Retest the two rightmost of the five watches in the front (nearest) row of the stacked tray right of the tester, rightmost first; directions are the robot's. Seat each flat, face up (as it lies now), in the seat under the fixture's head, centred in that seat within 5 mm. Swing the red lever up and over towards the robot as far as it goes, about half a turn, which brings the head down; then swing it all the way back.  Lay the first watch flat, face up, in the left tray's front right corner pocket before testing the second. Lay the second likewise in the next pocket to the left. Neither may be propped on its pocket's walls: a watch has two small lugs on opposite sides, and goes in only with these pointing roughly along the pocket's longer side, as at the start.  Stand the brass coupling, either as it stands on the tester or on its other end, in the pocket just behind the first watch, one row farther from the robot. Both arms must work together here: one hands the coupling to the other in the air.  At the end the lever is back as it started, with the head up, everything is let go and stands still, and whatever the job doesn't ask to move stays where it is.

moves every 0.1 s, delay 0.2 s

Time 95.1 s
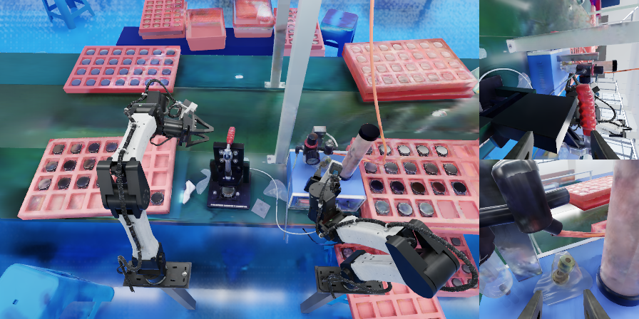C556 R575700380532517593593513466038 L475675396593535512536407489053

L475510482553497522507
L476509489554497528500
L483514491553496532500
L489520489552496534500
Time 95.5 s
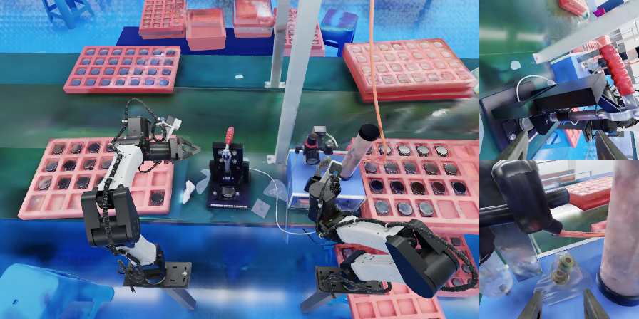C556 R575700380532517593593513466038 L466685386587538530548422461062

L495523489548494534500
L499520494547492534500
L505511503544487526500
L508503510541482519500
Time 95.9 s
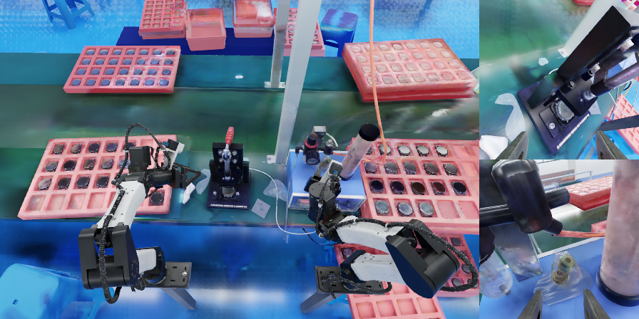C556 R575700380532517593593513466038 L464700375575548546566455439062

L517497514536482510500
L524491516532482504500
L526489516527485500500
L524489515522487498500
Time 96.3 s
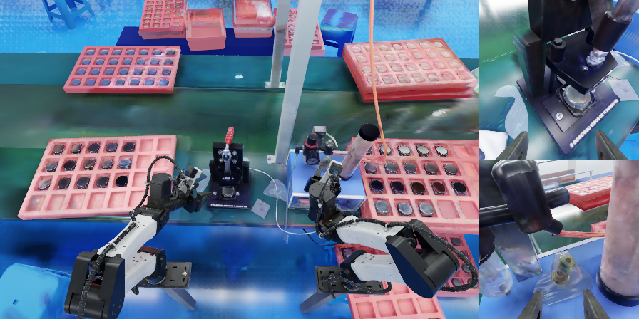C556 R575700380532517593593513466038 L472716367563550560574486434062

L518491514516490498500
L517492510513493498500
L510483513512494495500
L505476515512494494500
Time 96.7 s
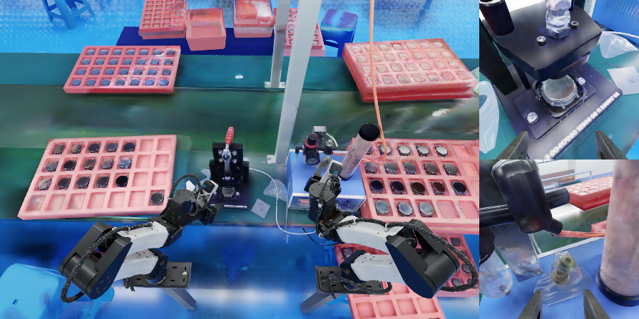C556 R575700380532517593593513466038 L481726363558551563575496434062

L501470518513493492500
L501470517512494493500
L502472515511495493500
L502475513510496494500
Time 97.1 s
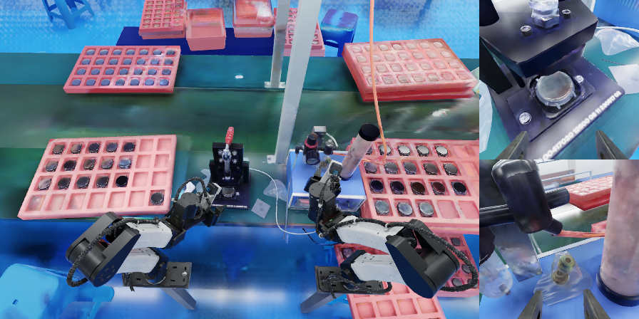C556 R575700380532517593593513466038 L483728363556551565576498435062

L503476512509497494500
L503480509508499495500
L503484507506499496500
L503488504504500497500
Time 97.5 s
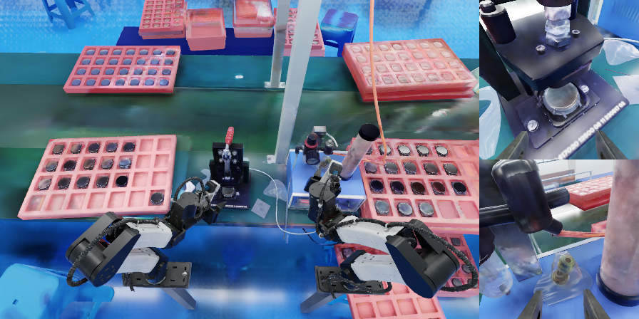C556 R575700380532517593593513466038 L482725365555546569578499438062

L501492503
L501496501
L501498501
hold
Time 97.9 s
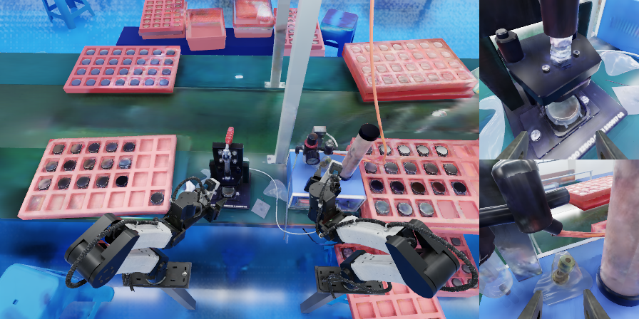C556 R575700380532517593593513466038 L483722367556542571579500438062

hold
R500496508504498501500 L506485514509494493500
R501492517507497502500 L512469528518488485500
R505496522507498501500 L516476532518486484500
R506499522506498500500 L517482532516486485500
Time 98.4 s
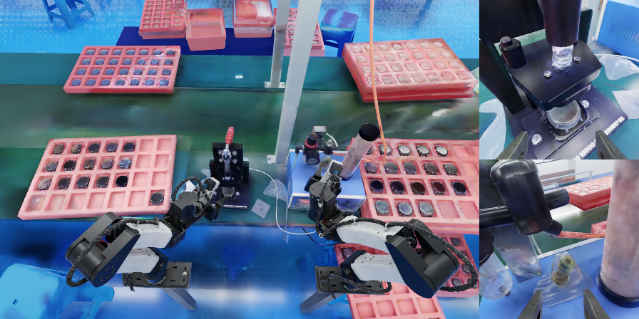C556 R575700381532517593593513466038 L484720368556538574580500440062

R504498521505498500500 L515495524510490491500
R503495520505498500500 L513512515503494497500
R501493518505498500500 L505519506499496501500
R501495517505498500500 L500522501497497503500
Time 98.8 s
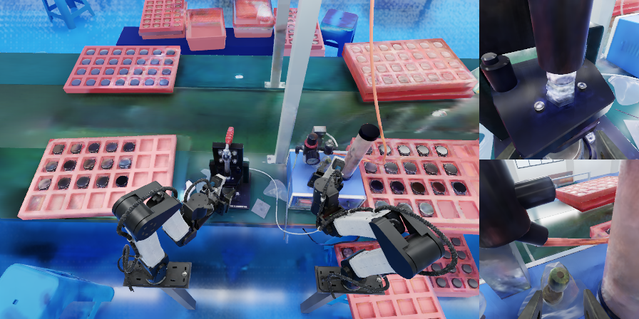C556 R579703387533516593593513465038 L490722375552528581585498447062

R501497513504498499500 L497517500497498503500
R501498511503499499500 L497515499497498503500
R499496507503499500500 L498512499497499502500
R498496505 L498511499498499502500
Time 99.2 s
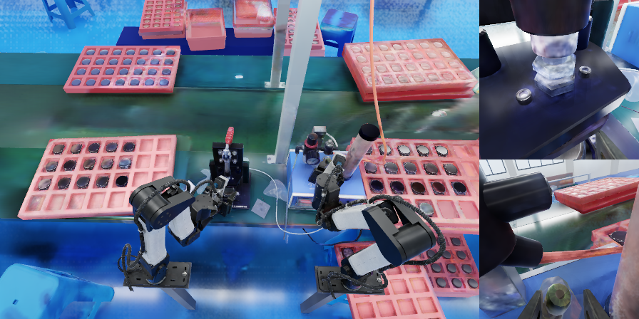C556 R581703391533515593593513465038 L491727376550531581585499448062

R498496503 L498509500
R498496503 L498509500
R498496503 L499508499
R498496503 L499508500
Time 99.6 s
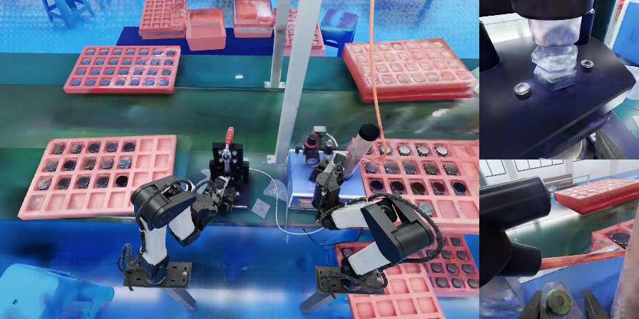C556 R581703392533514593593513465038 L491728376549531581586499448062

R499498502 L499507500
R499498501 L499504500
L499503499
L499503499
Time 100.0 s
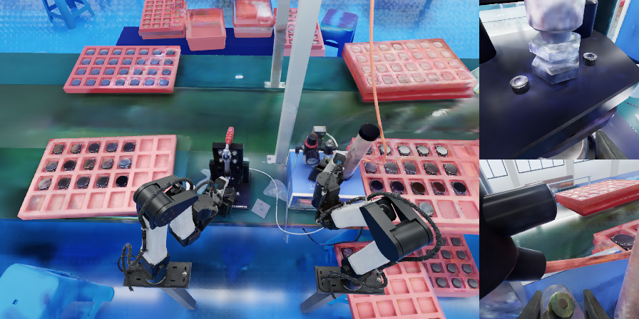C556 R581702393533513593593514465038 L491729376549532581586499449062

L499503498
L499503499
L499503499
L499503499
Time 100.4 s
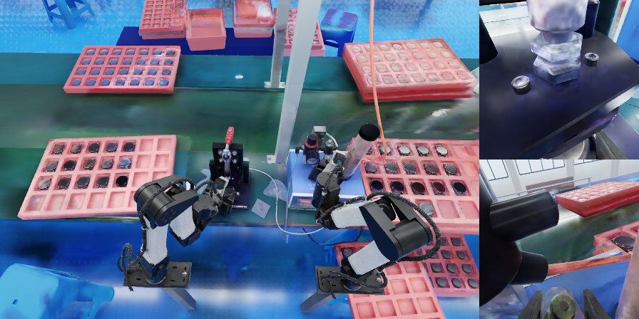C556 R581702393533512594593514466038 L491729376549532581586499449062

L499503499
L499502499
L499502498
L499502498
L499502499
L499502499
L499502498
L500502499
L499502499
L500502499
L499502499
R500501500500500499495 L500502499499500501495
R500501500500500499495 L499502499499500501495
R500501500500500500493 L499502499499500501495
R500500500500500500493 L500502498499500501493
R500499500500500500493 L500502498499500501495
R500499500500500500493 L500502498499500500493
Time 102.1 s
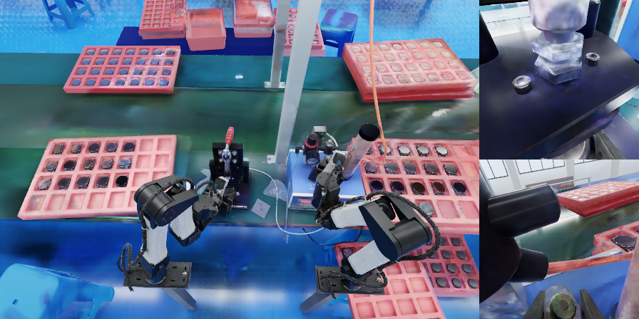C556 R581702393533513594593513466030 L491729376548532582586499449060

R500499500500500500493 L500502499499500500493
R500499500500500500493 L500502499499500500493
R500499500500500500493 L500502499499501500493
R500499500500500500495 L500502499499501500493
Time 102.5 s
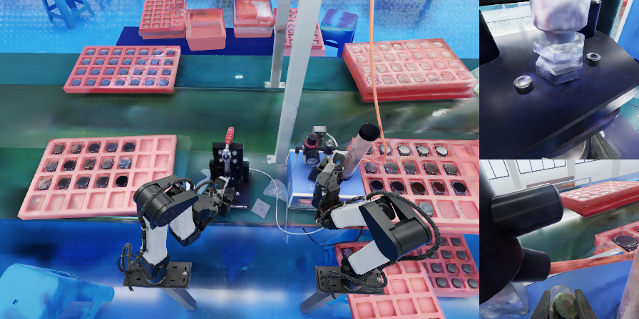C556 R581702393532513594593513466022 L491729376548532582586500450053

R500499500500500500495 L501502499499501500493
R500499500500500500507 L500502499499501500493
L500502499499501500493
L500502499499501500495
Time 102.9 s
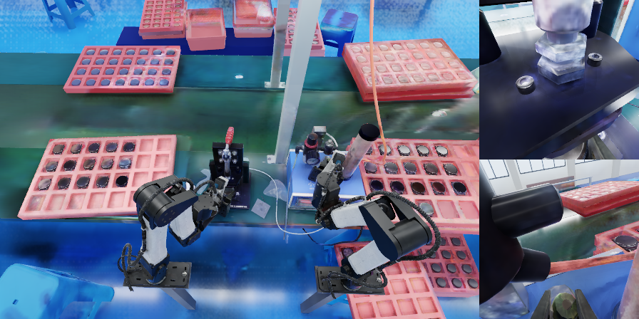C556 R581702393532513594593513466022 L490729376547532582587500450049

L501502499499501500507
R500497498 L502496500501501499500
R500495497502500501500 L503490501502501498500
R500493496 L503486502503501497500
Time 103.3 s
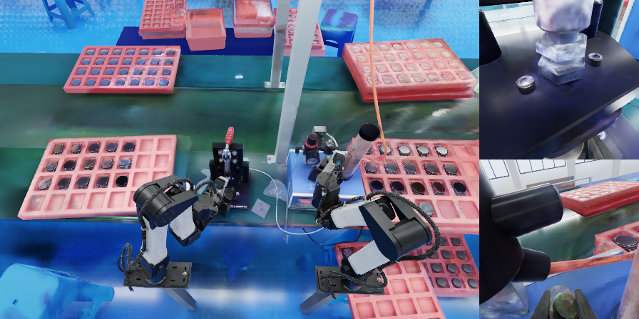C556 R581702393532513594593513466022 L490729376547532582587500450048

R500491495503500501500 L504482504504501496500
R500491494503500501500 L505479505506500495500
R501493494 L505476506507500494500
R501496495 L505476506507500494500
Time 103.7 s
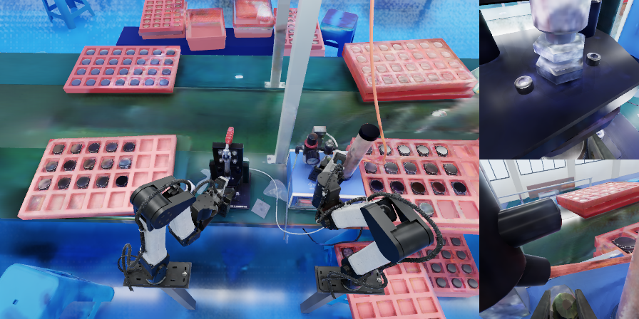C556 R581701393532511594593514466022 L490729376548534581586500450048

R501499495 L505476506507500494500
R501501495 L505476506508500494500
R501501495 L505476507508500493500
R501501495 L505476507508500493500
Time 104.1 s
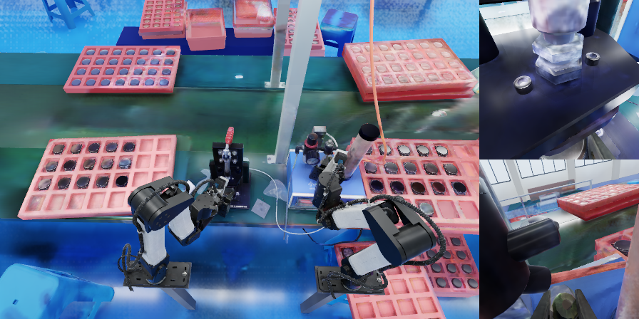C556 R581699393532510594593516467022 L490729376548535581586500449048

R501501495 L505476507508500493500
R501503496 L505477507508500493500
R501503497 L505477507508500494500
R501502499 L504478506507499494500
